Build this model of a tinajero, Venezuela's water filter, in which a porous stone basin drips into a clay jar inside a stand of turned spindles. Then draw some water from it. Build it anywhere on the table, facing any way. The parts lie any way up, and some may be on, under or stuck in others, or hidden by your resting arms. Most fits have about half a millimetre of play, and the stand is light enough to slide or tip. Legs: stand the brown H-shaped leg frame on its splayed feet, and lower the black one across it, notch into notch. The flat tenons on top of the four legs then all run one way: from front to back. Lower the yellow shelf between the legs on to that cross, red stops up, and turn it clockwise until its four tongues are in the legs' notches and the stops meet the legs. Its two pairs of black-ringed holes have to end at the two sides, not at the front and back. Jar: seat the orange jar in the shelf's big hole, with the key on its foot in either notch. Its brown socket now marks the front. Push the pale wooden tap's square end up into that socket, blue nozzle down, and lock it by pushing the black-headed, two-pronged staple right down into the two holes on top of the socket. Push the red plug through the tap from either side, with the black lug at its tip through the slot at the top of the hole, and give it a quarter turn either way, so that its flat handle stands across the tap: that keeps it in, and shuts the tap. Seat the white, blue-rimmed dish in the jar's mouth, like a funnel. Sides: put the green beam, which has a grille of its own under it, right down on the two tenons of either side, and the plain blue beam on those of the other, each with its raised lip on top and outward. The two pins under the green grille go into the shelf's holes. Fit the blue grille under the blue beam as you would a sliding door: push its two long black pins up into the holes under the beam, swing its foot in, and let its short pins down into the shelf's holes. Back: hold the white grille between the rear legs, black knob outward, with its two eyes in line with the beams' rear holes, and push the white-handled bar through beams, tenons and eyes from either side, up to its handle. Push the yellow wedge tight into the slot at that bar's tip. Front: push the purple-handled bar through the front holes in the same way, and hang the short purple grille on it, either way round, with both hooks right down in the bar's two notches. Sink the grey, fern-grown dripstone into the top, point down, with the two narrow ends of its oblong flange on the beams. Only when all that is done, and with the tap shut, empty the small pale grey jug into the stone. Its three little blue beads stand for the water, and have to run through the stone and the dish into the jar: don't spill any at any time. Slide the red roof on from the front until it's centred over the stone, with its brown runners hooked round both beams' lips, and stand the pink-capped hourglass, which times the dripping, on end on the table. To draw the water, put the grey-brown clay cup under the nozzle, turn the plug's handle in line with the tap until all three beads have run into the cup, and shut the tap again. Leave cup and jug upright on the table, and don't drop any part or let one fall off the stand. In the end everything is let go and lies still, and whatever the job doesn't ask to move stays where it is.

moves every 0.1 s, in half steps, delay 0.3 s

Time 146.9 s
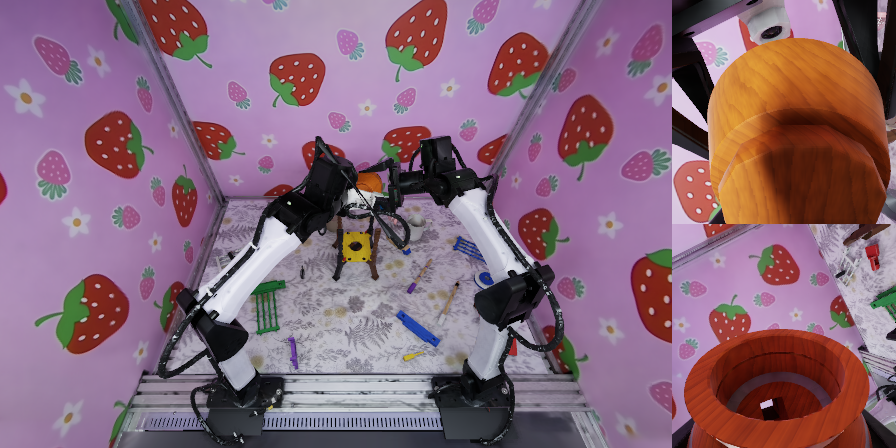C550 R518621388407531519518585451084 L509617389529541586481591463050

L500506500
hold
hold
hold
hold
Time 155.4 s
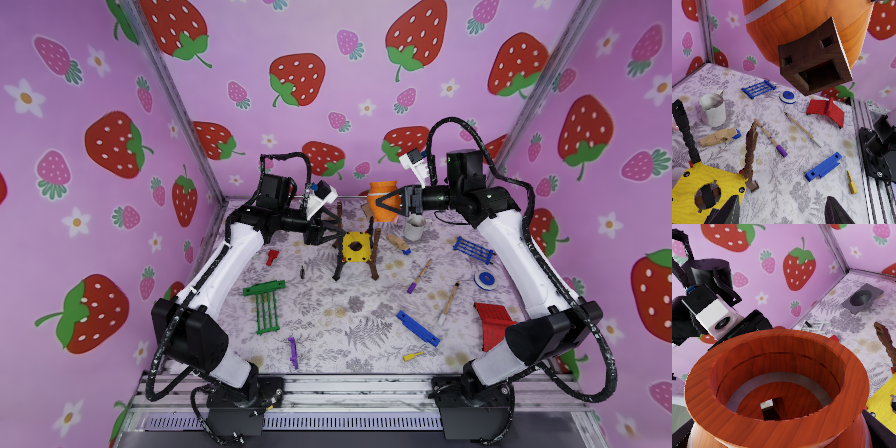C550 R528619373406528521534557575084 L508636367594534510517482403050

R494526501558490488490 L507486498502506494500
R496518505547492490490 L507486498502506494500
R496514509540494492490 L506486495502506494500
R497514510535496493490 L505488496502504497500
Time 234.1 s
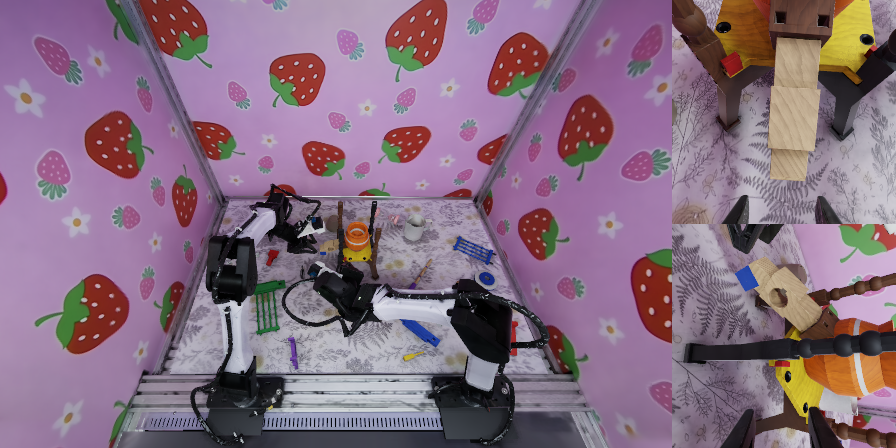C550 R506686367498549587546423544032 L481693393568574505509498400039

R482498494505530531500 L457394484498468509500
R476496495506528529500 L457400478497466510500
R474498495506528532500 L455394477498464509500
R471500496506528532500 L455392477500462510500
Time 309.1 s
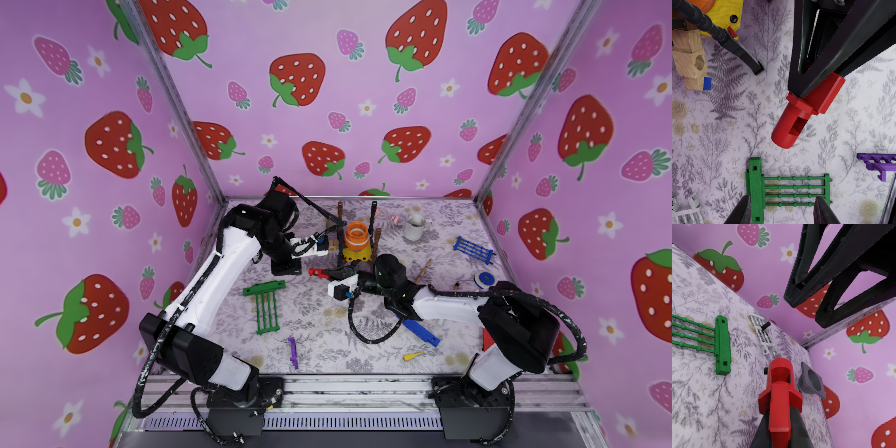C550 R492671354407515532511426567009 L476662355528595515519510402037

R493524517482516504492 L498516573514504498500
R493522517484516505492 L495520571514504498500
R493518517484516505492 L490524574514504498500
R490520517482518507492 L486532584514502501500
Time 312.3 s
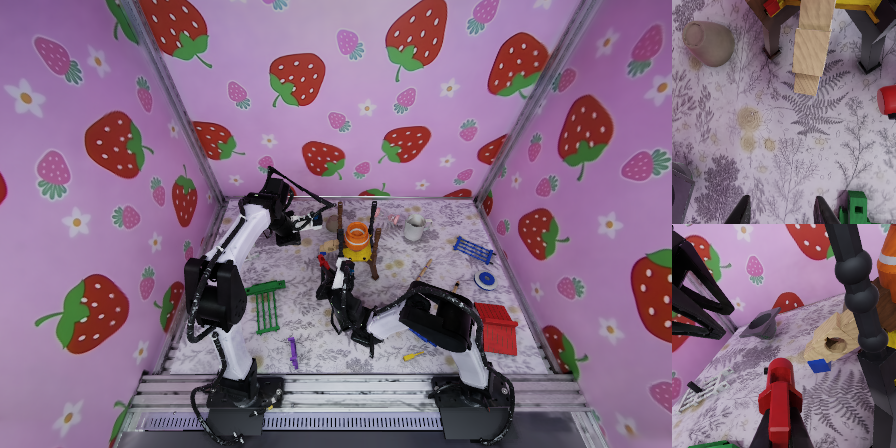C550 R491689369465507594581552526009 L469679390528592528520523405037

R518524506494530545492
R518526506495528541492
R515528506496526536492
R513528509497524530492
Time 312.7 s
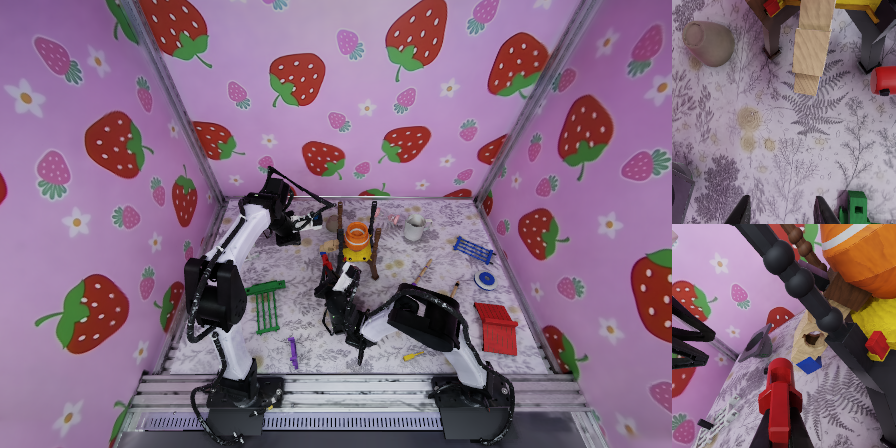C550 R493691370478504597569571513009 L469679390528592528520523405037

R513526509497522528492
R511526513498520523492
R511526516499518522492
R508526513499514512492
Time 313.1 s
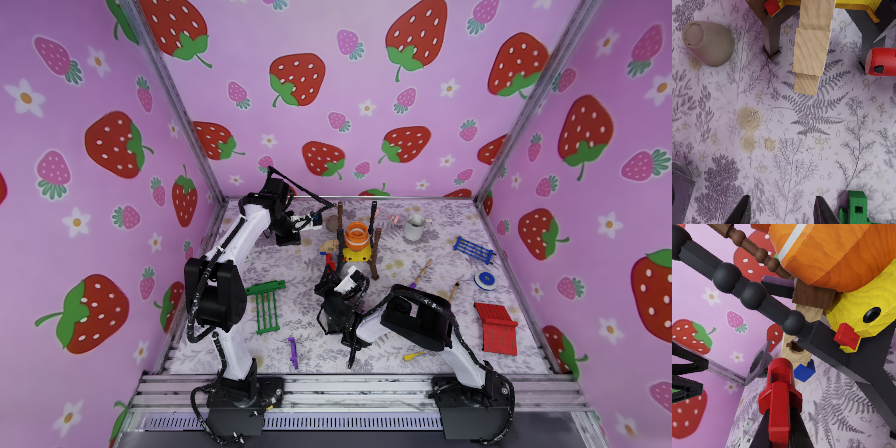C550 R495692372488501599555583505009 L469679390528592528520523405037

R506528512498510506492
R502524514499508502492
R501524518497506500492
R501524523498506499492
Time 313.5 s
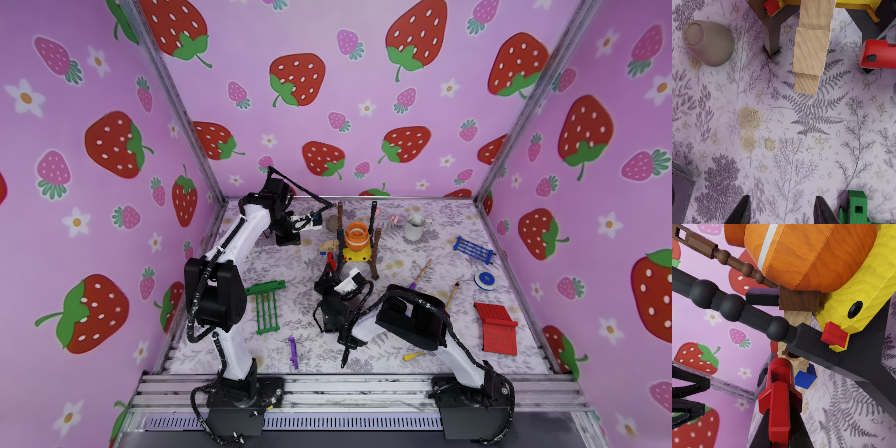C550 R495692373493500600546589503009 L469679390528592528520523405037

R504528518498506496492
R502530514498504493492
R502532507496504492492
R502530507496504492492
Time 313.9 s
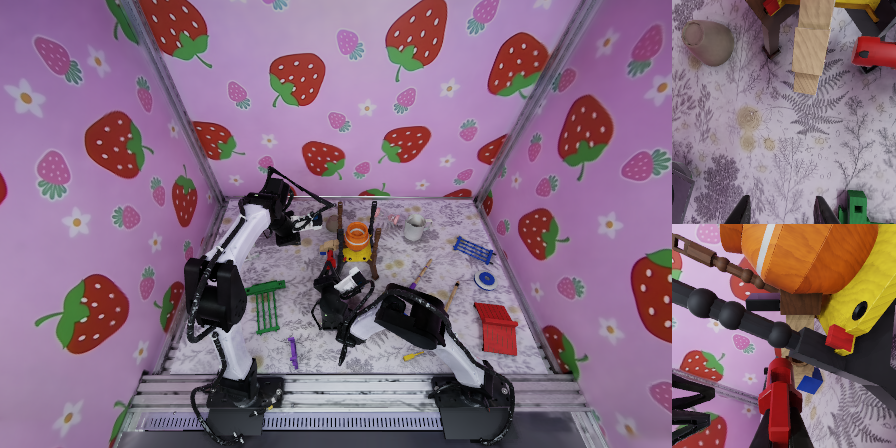C550 R495691375495499600542591503009 L469679390528592527520523405037

R501530506497504490492
R502530507496504489492
R504528505496502489492
R505518504497502490492
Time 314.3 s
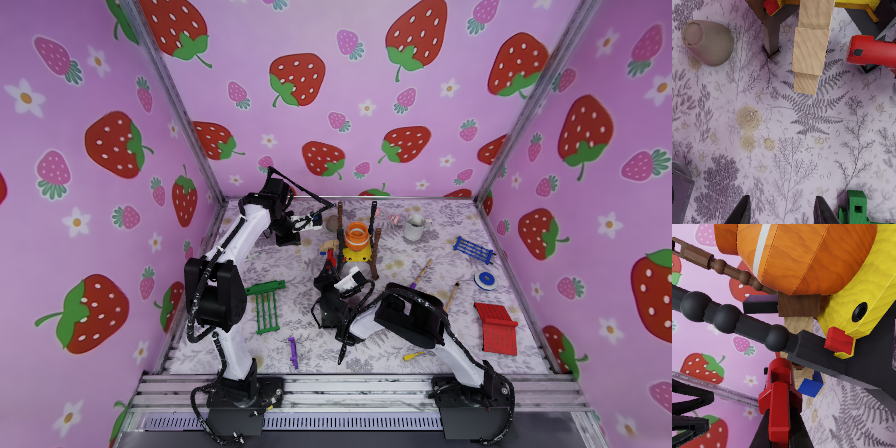C550 R495691376495499600541591503009 L469679390528592527520523405037

R503508502
R501506498
hold
hold
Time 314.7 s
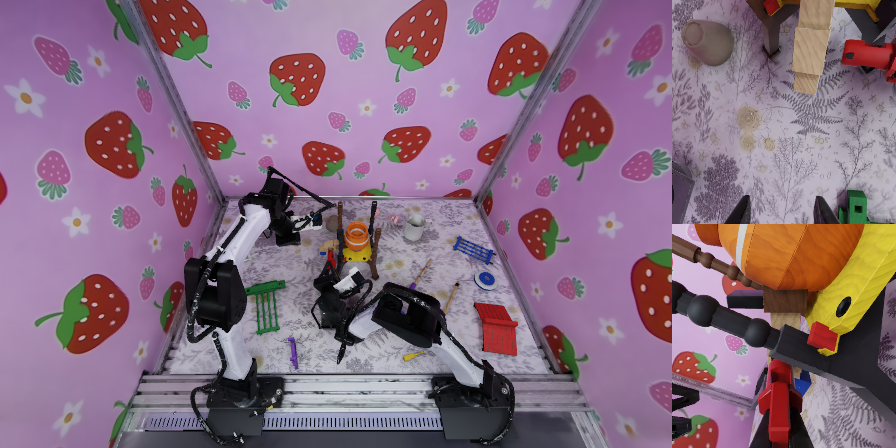C550 R495694376497501600544590501009 L469679390527592527520523405037

hold
hold
R499500502
R498502506503498502492
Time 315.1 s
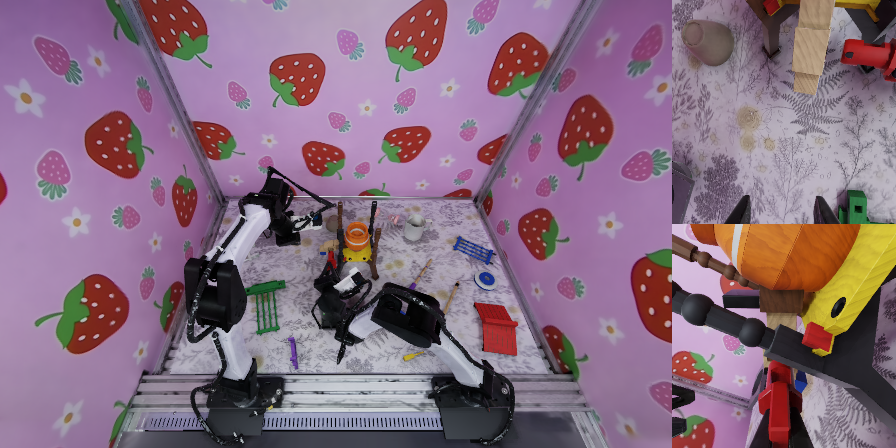C550 R495695376497501600545589501009 L469679390527592527520523405037

R498504509
R499502512505498504492
R497494510505498506492
R497488508505498506492
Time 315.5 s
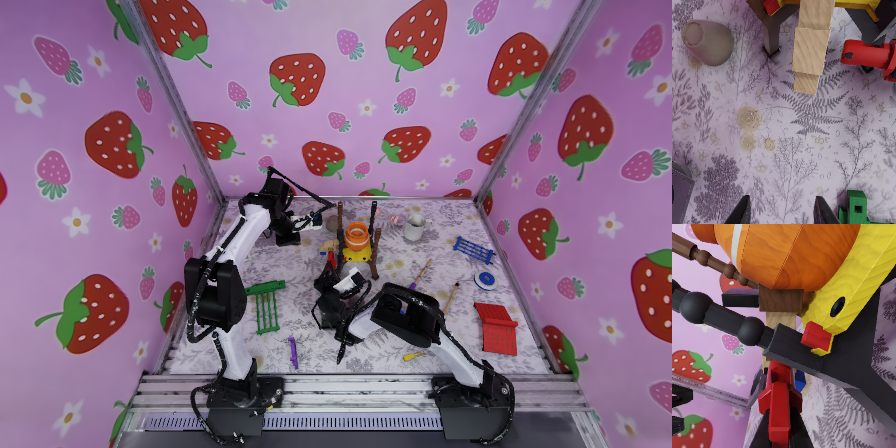C550 R495696376497501600546589501009 L469679390527592527520523405037

R495486504505496506492
R493488502504496505492
R495490504504496505492
R496492502501496506492
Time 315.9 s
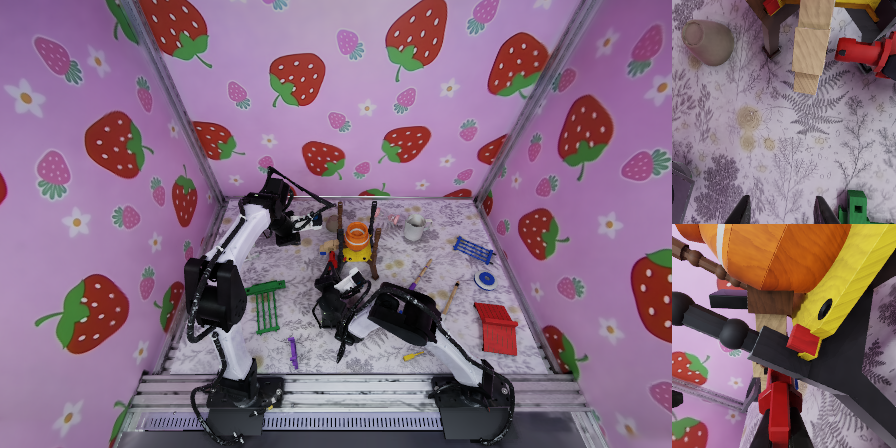C550 R496697378498500600547588501009 L469679390527592527520523405037

R496494502502496504492
R497494500
R497496500
hold
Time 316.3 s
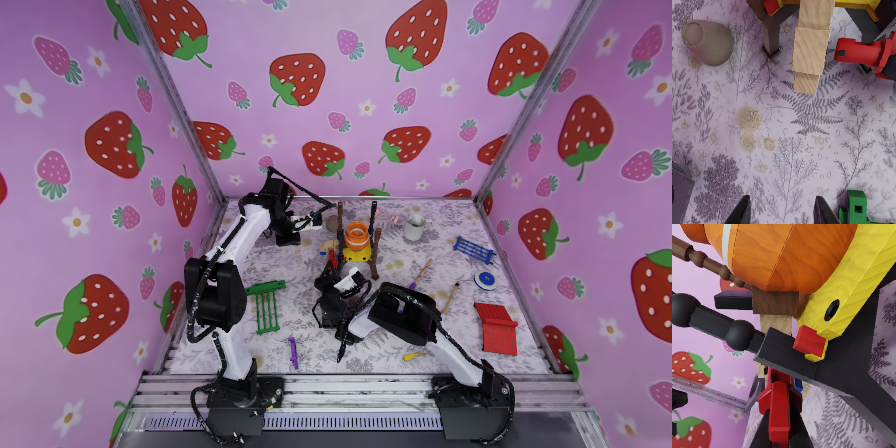C550 R496696378497499600546589502009 L469679390527592527520523405037

hold
hold
hold
R500498503499500502492
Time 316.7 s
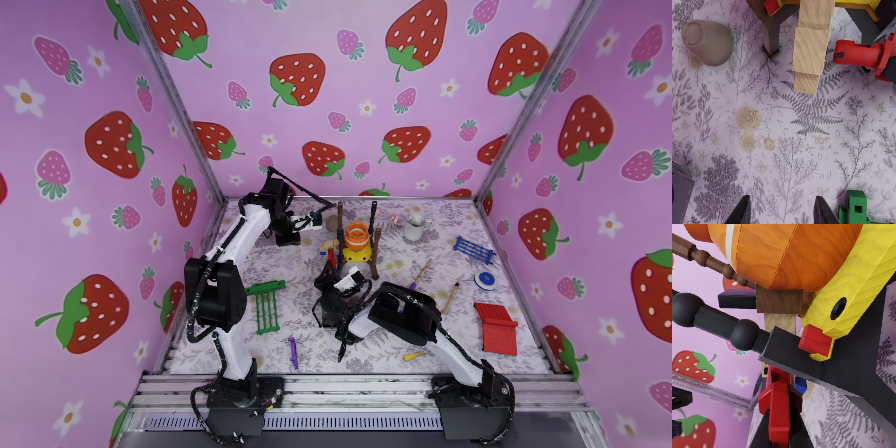C550 R495695378496499600545589503009 L469679390527592527520523405037

R498498506
R498498506
R498498503
hold
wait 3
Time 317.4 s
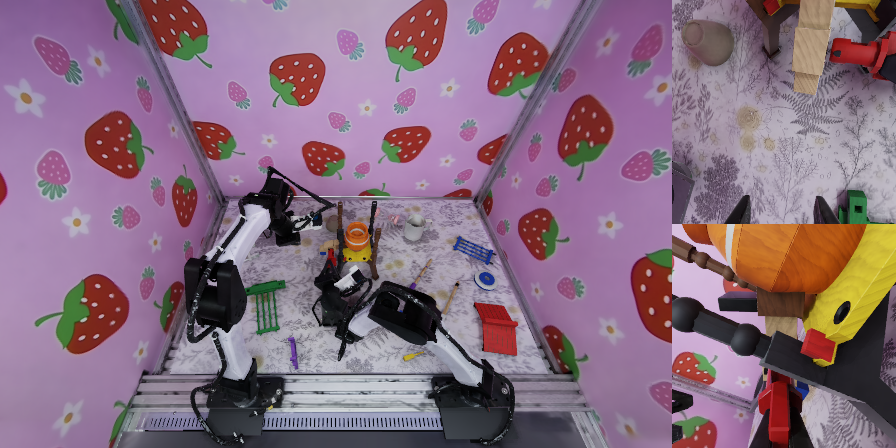C550 R495695379496498600544590503009 L469679390527592527520523405037

hold
R500496500
R500496500
R500494500
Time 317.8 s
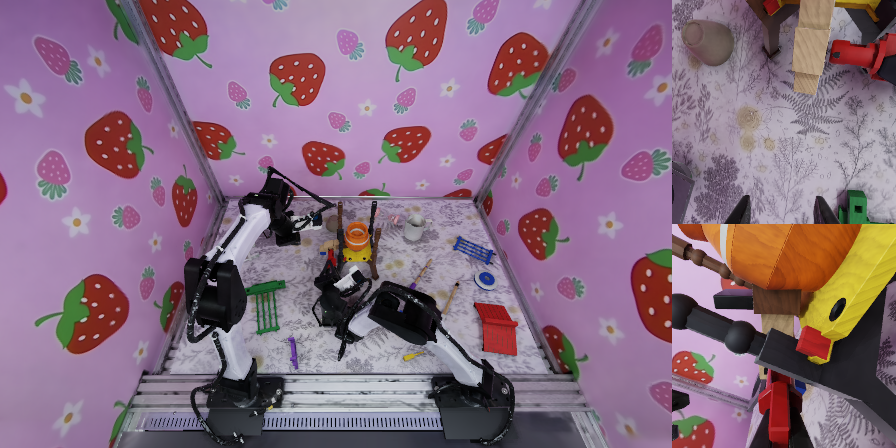C550 R495696379496499600545589502009 L469679390527592527520523405037

R500496503
R501496506
R500496507
R500496510
R501498513
R501500513
R501502508
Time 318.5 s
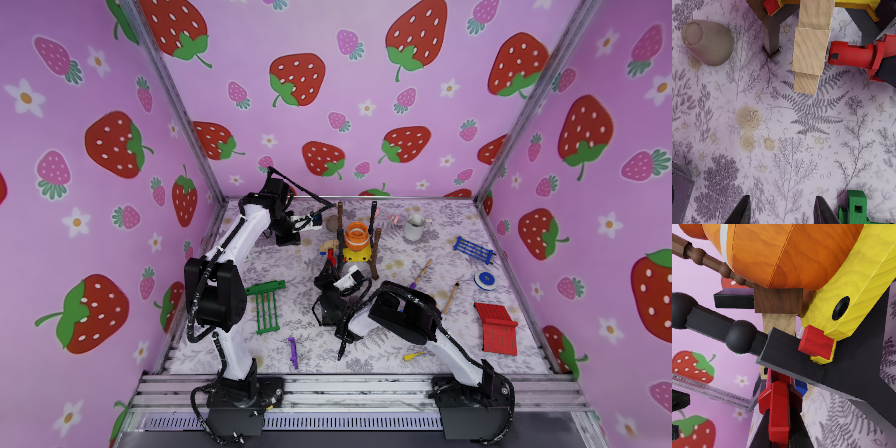C550 R495695379496499600544590503009 L469679390527592527520523405037

R501504506
R502504504
R502504504
R502504504
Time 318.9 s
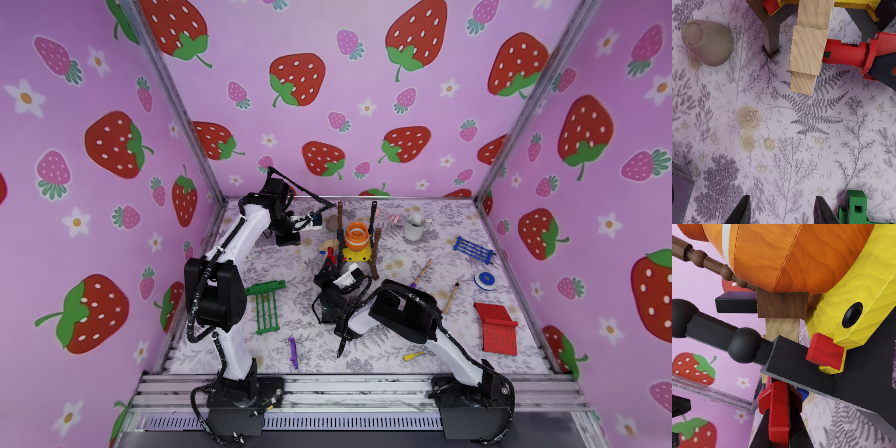C550 R495695380496499600544590503009 L469679390527592527520523405037

R502504501
R502504501
R502504501
R502504501
R502504501
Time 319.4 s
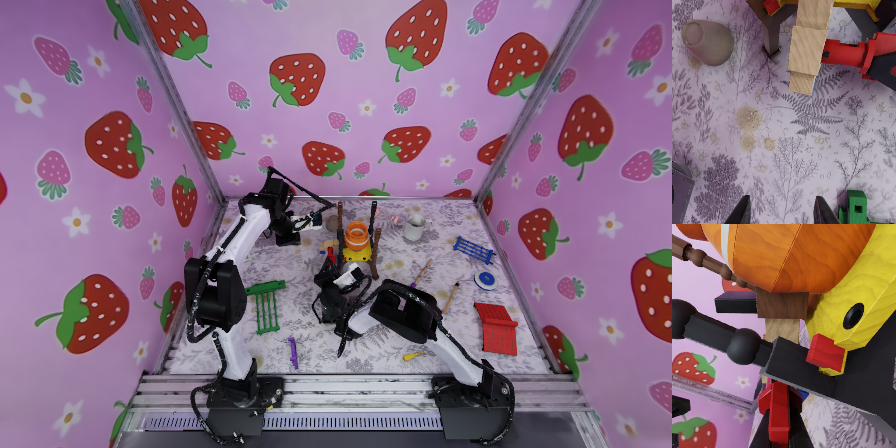C550 R495695381496499600544590503009 L469679390527592527520523405037

R502504501
R502504501
hold
R496502499500506503492
R490502497504510505492
R492502497502510501492
R498502496501506496492
R504500495500504493492
R502500497500502490492
R501498496501502496492
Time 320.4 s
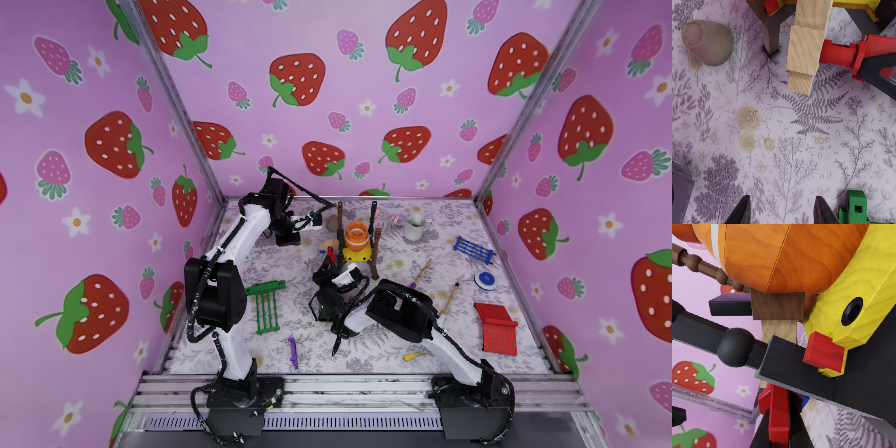C550 R494695382500498600542591502009 L469679390527592527520523405037

R499498494500500503492
R498498493500500510492
R496498492499500514492
R495498494501500516492
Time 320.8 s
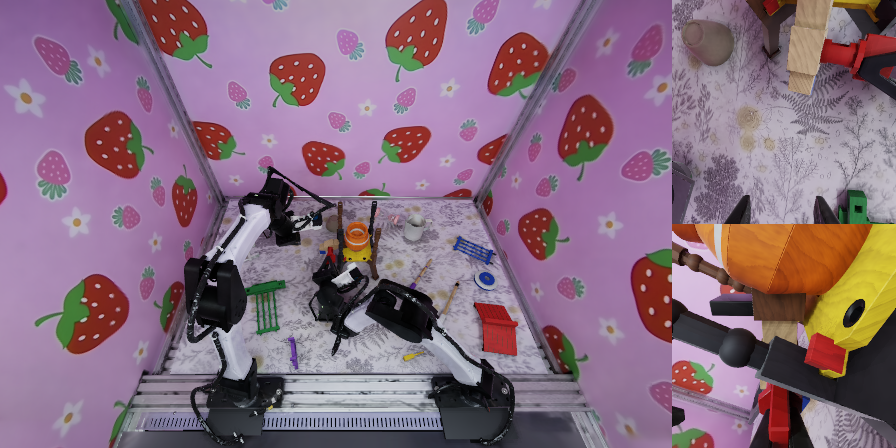C550 R494695382500498600543590502009 L469679390527592527520523405037

R496498495499500514492
R498500496500500507492
R499502494500500500492
R499502494499500494492
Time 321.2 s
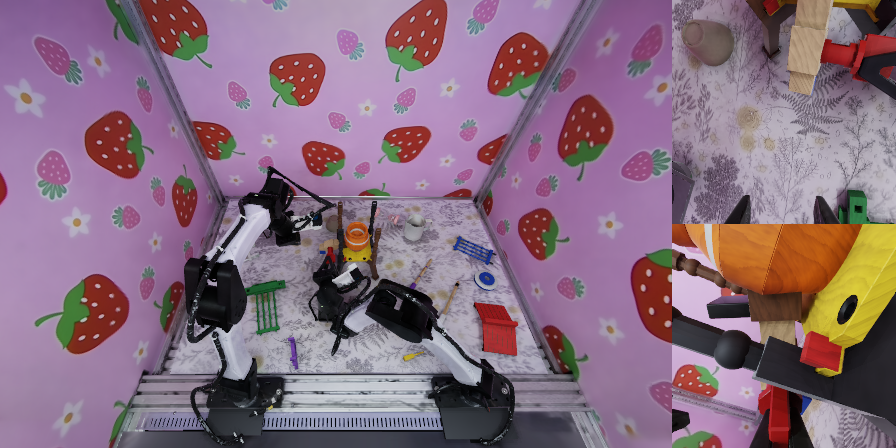C550 R494695382500498600537593502009 L469679390527592527520523405037

R499502494500500490492
R499502494500500490492
R499502494500500490492
R499502494500500490492
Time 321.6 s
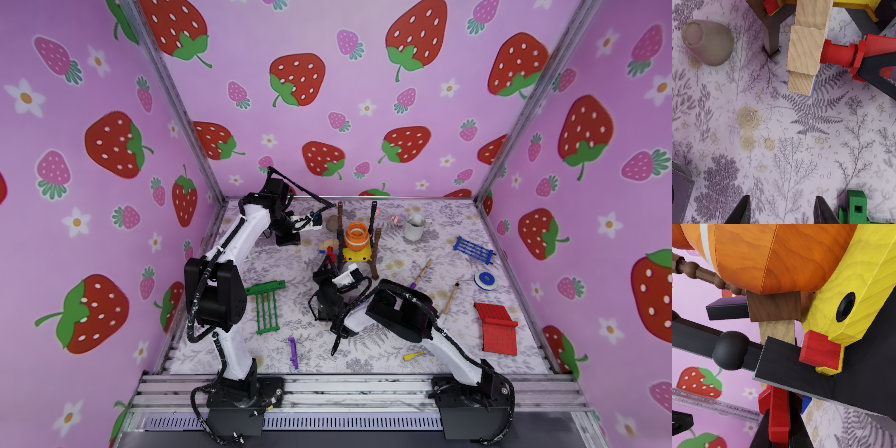C550 R494695382500498600536593502009 L469679390527592527520523405037

R499502494500500493492
R499502494
R501502496
hold
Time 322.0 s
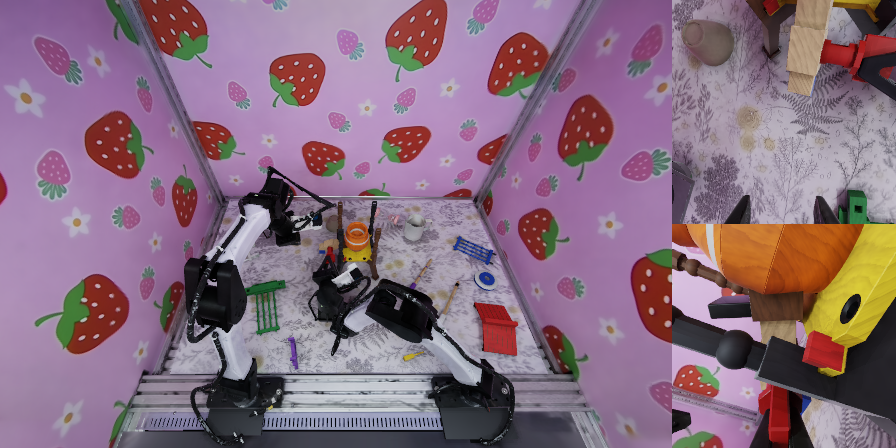C550 R494695382500498600539592502009 L469679390527592527520523405037

hold
R502500501
R499498504497500500492
R500498507
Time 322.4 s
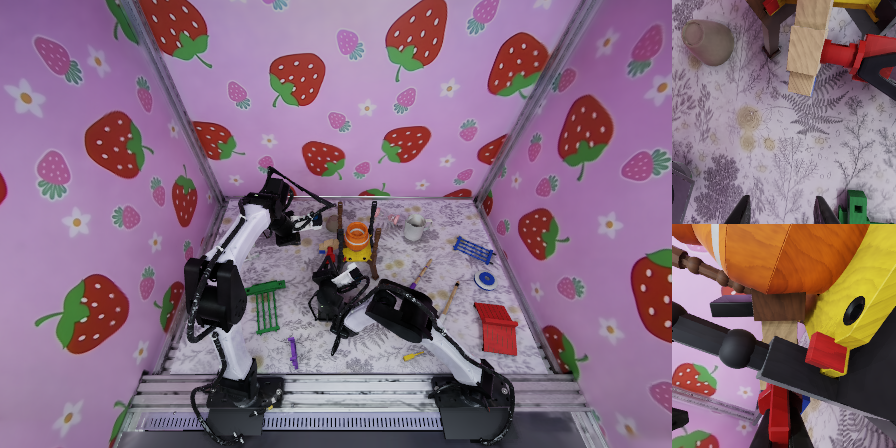C550 R494695382500498600541591502009 L469679390527592527520523405037

R500498507496500499492
R497496508
R496492509494498501492
R496492509
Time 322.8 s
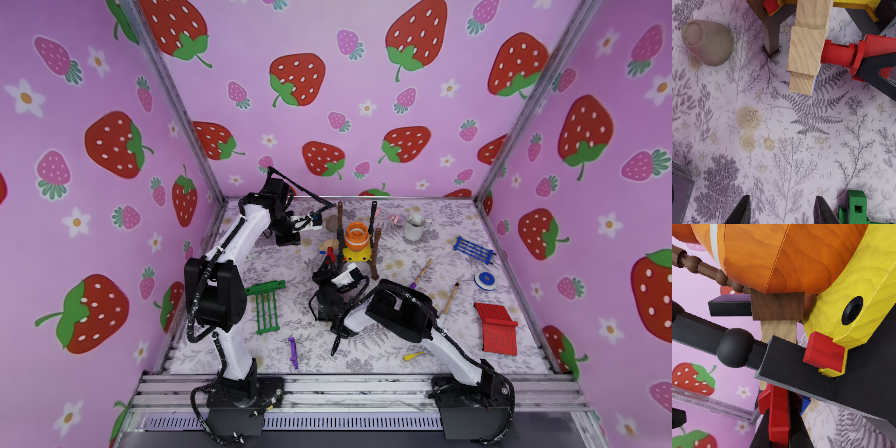C550 R494695382501498600542591501009 L469679390527592527520523405037

R497490508
R497490508
R498490506
R498490506
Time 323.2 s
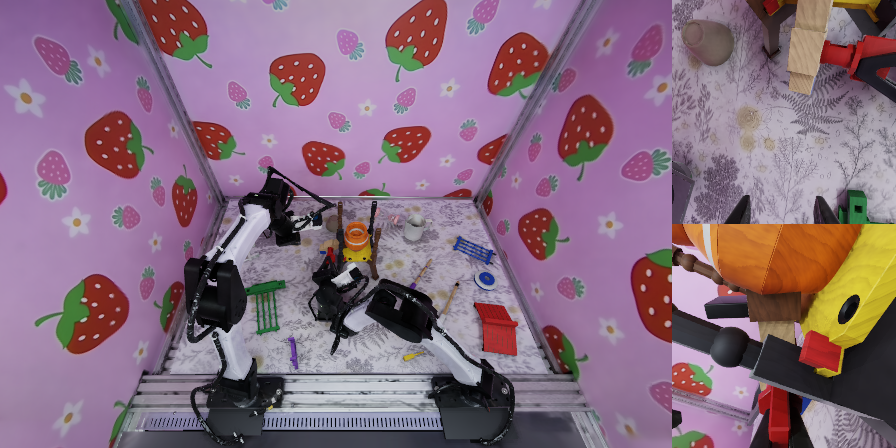C550 R494696383501499600542591501009 L469679390527592527520523405037

R498490506
R498492506
R499492504
R499492502
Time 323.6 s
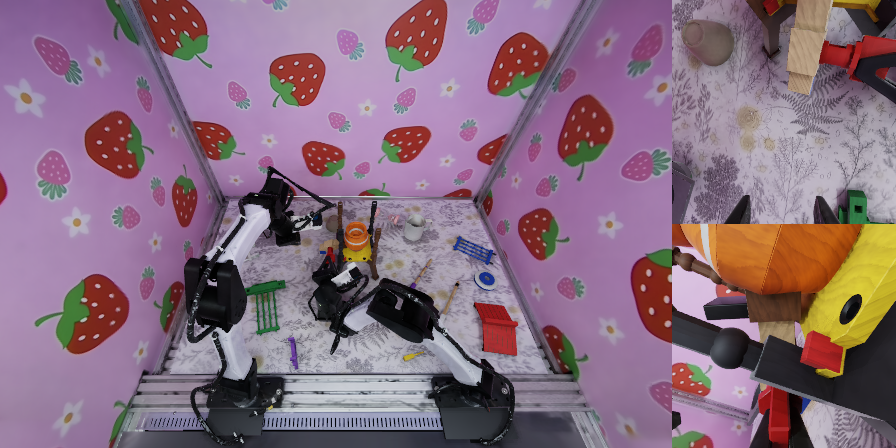C550 R494696383501501600542591499009 L469679390527592527520523405037

R497492500
R497492498
R497492498
R497492498
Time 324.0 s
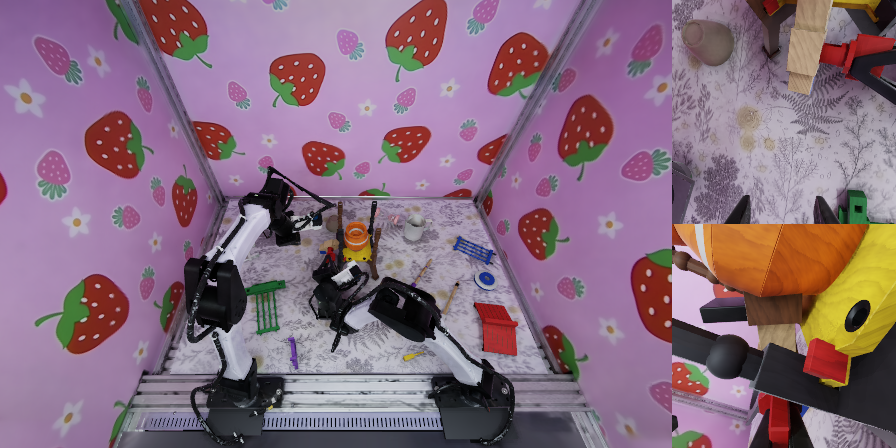C550 R494696384500502600542591498009 L469679390527592527520523405037

R497492498
R497494498
R498494499
R498494499
R500494500
R500494500502502501514
R500494500502502501510
R500496500502502501508
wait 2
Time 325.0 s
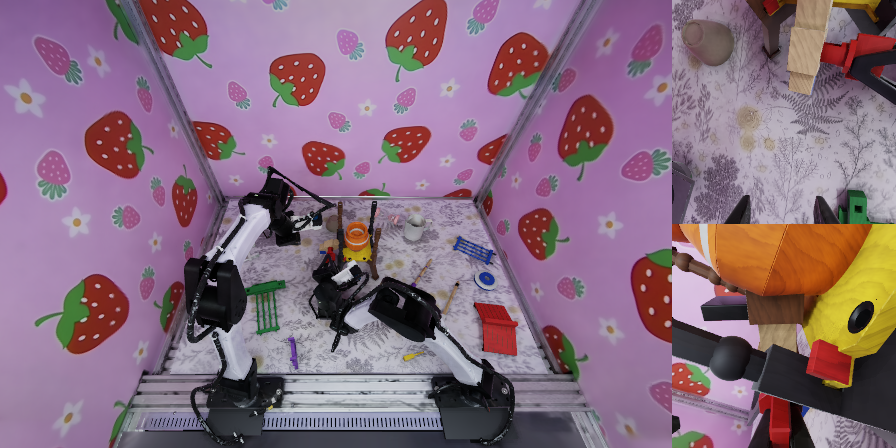C550 R494695384500501600541591499019 L469679390527592527520523405037

hold
R503504500
R503504500
R503504500
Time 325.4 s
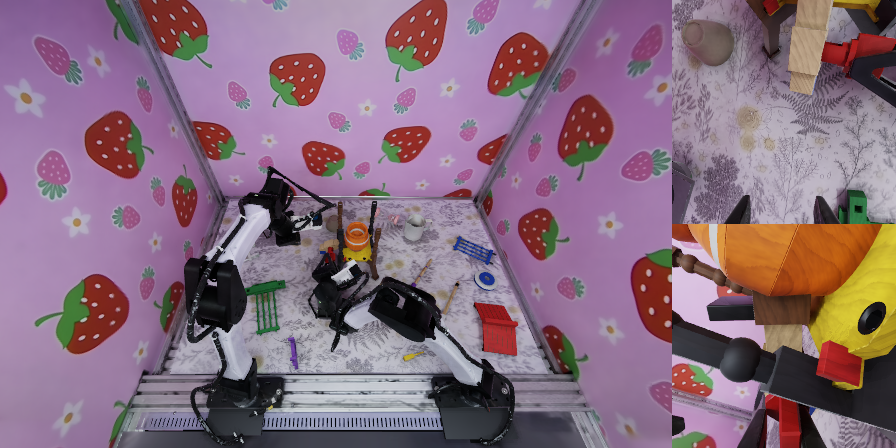C550 R494694384500500600541591500019 L469679390527592527520523405037

R503504500
R503504500
R503504500
R500504500
R500504500
R500504500
R500504500
R500504500
R500504500
hold
R502504501
R502504504500498497500
R503504502501498496500
R502506501502498494500
R502508501502498494500
R502512501502496494500
R502516501502496494500
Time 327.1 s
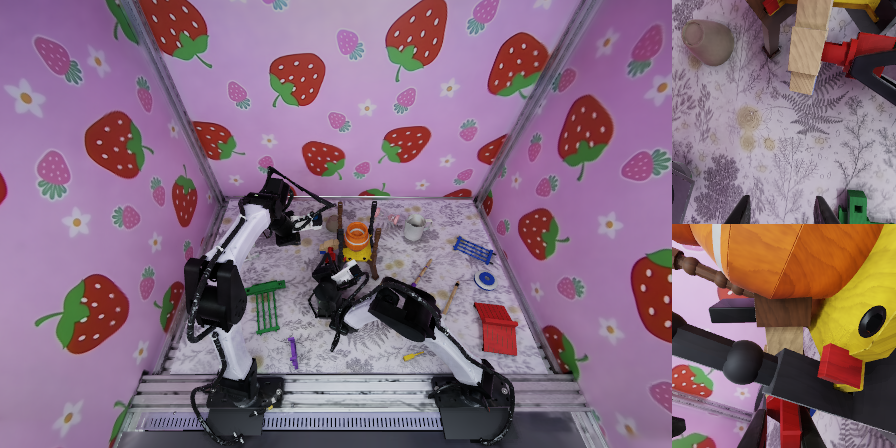C550 R494694384501500600541591500019 L469679390527592527520523405037

R502518501500496493500
R503522502500496493500
R504524505500496493500
R504524508500496493500
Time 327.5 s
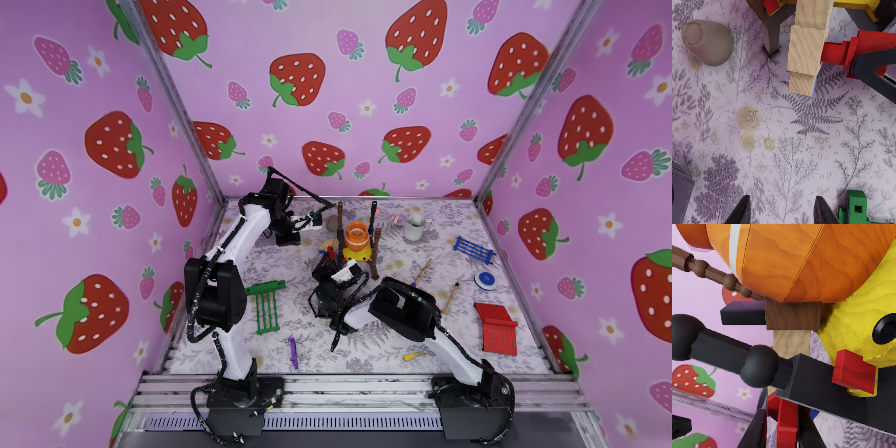C550 R494692384501498600542591501019 L469679390527592527520523405037

R503522512499496494500
R502518514499496494500
R501518513
R500518510
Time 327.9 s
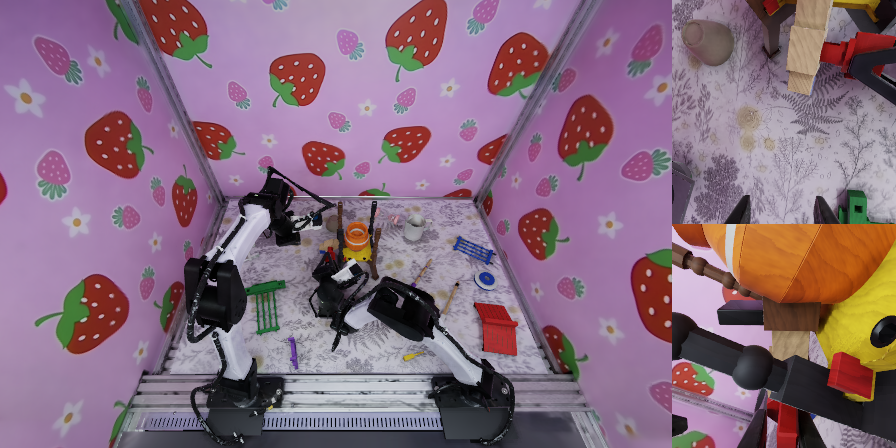C550 R495693385500497600544590502019 L469679390527592527520523405037

R498516506
R498516503
R496516502
R496514502
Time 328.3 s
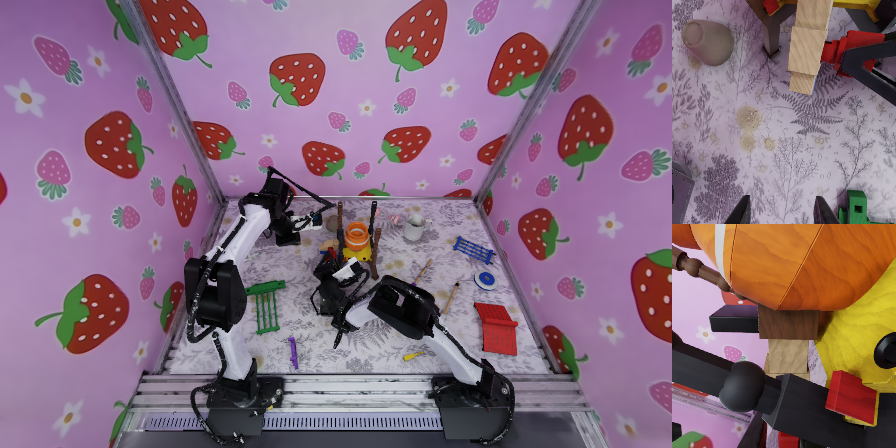C550 R495694386499497600544590503019 L469679390527592527520523405037

R498514503
R498512503
R499508502
hold
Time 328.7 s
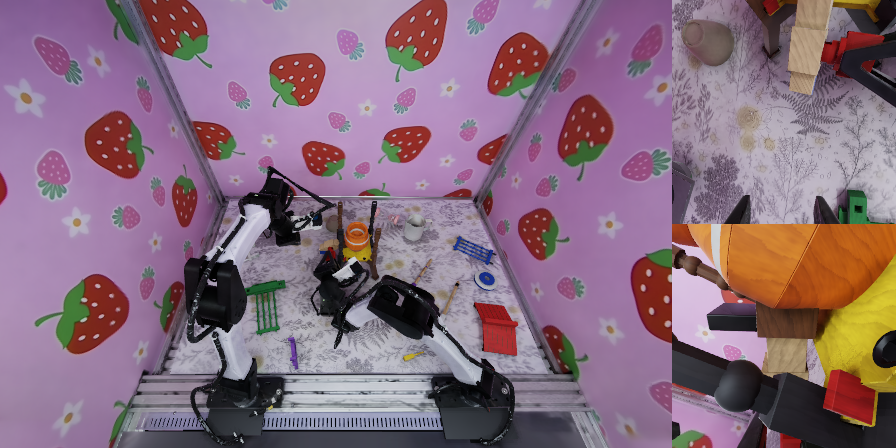C550 R495695386499498600545589503019 L469679390527592527520523405037

hold
hold
hold
R499500504
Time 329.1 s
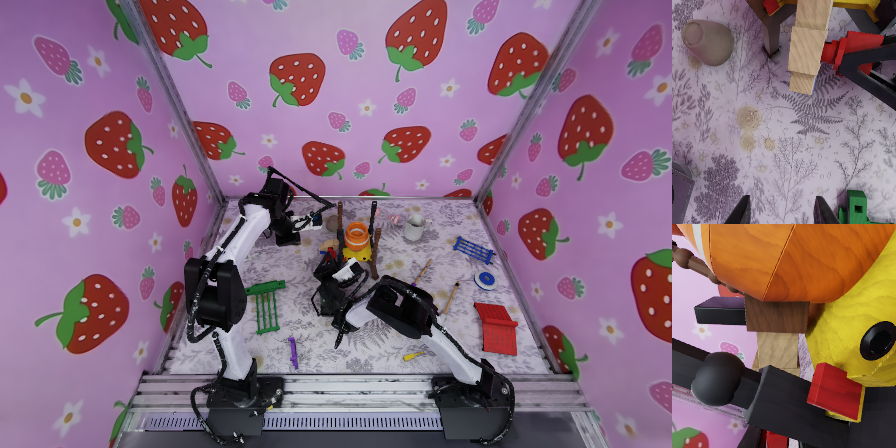C550 R495695387498498600545589503019 L469679390527592527520523405037

R500500507
R499500512
R501500513
R501502513
R501504513
R500506510
R502508507
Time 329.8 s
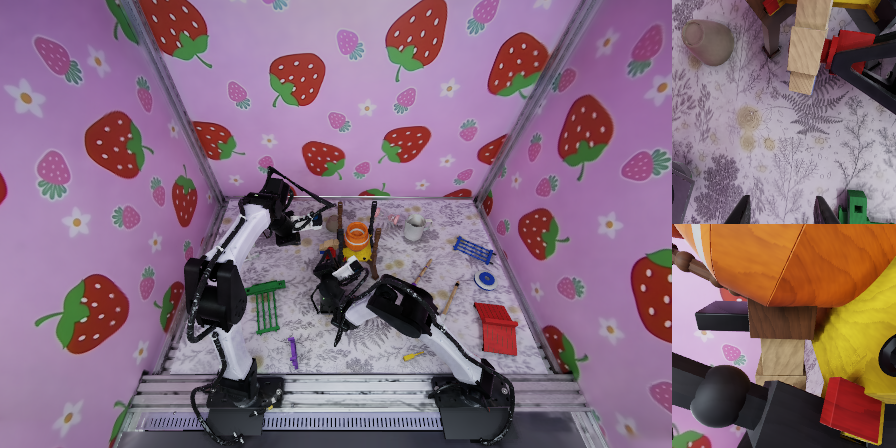C550 R494695388498497600544590503019 L469679390527592527520523405037

R505508504
R505508504
R505508504
R505508504
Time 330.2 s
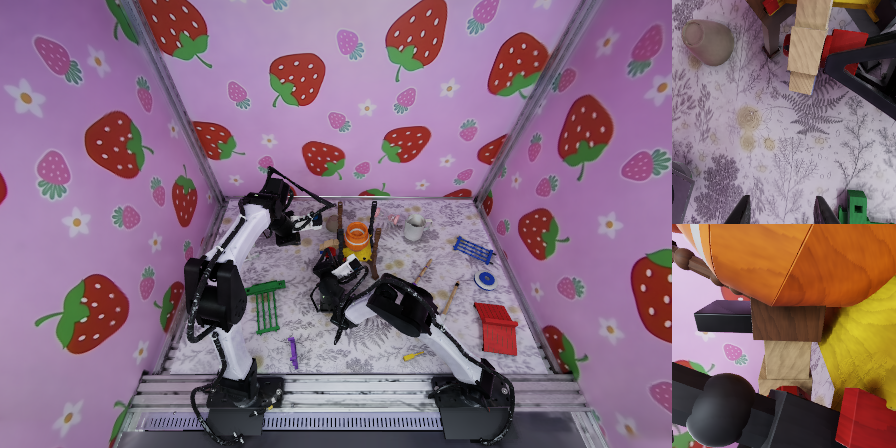C550 R494694389497497600544590504019 L469679390527592527520523405037

R506508502
R506506502
R506504502
R504504501
R504502501
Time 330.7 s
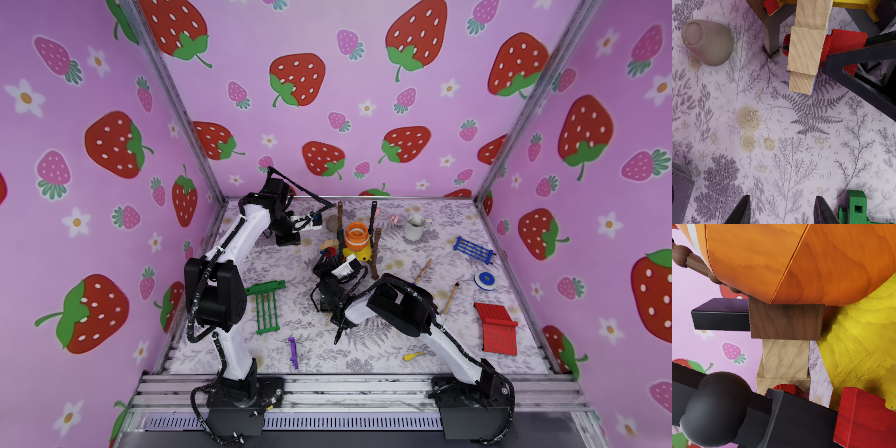C550 R494695389497498600545589503019 L469679390527592527520523405037

R504502501
R504502501
R504502501
R504502501
hold
R504502501
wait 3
R499502494500502500493
R497502488500502500493
R497502488501502496500
R494500488502502491500
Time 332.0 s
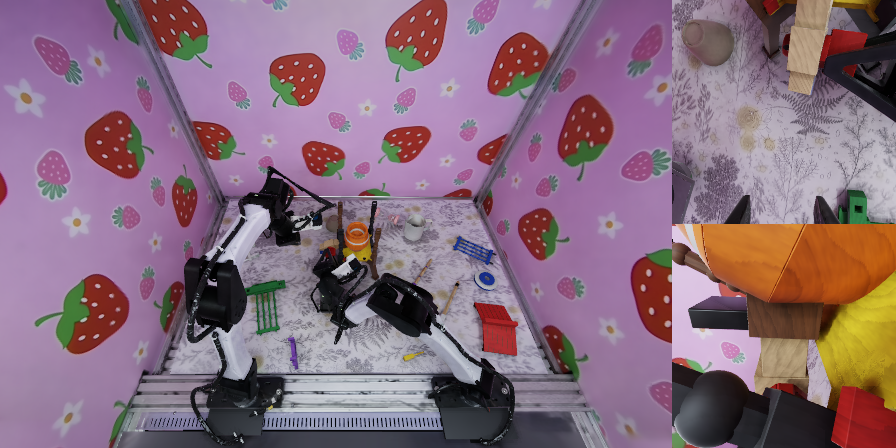C550 R494695389497498600546589503016 L469679390527592527520523405037

R496500489501502481500
R496500489502502474500
R497498490501502468500
R497498490500502466500
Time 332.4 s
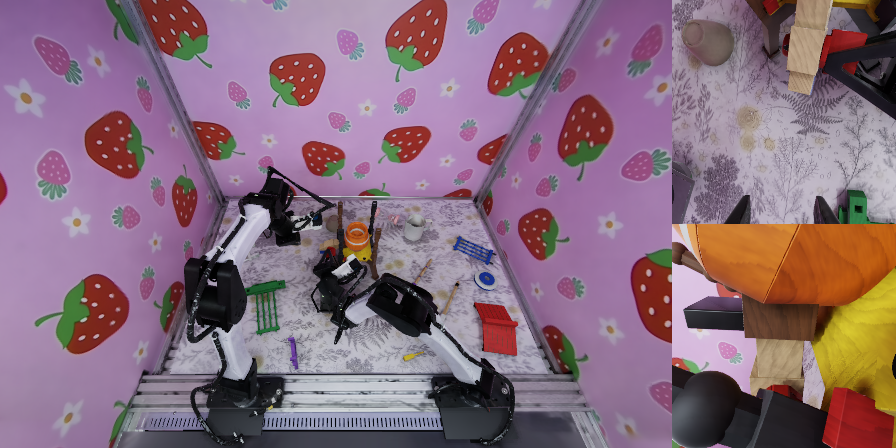C550 R494696389498498600549587503012 L469679390527592527520523405037

R497498490502502464500
R499496492503502462500
R499494492503502462500
R500494493503502462500
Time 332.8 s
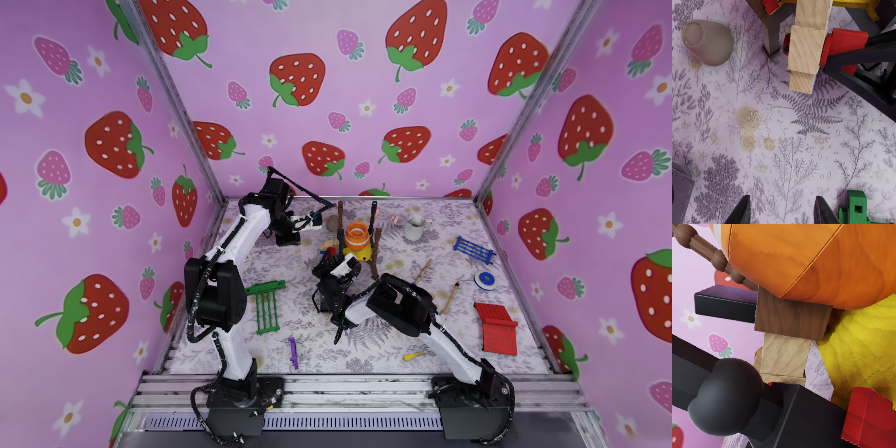C550 R494696389498499600561579502012 L469679390527592527520523405037

R499494494503502462500
R499494494502502464500
R499492494503502465500
R499492494503502465500
